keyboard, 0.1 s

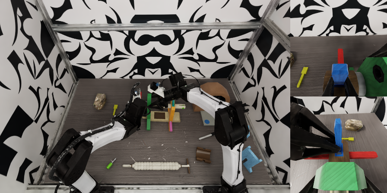R 26 710 543, -86 50 4, 5 0 100, 64. L -41 702 533, 5 41 91, 100 0 -5, 16. Camera 882, 0 78 63, 100 0 0

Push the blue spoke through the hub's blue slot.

R> x14 L> x3
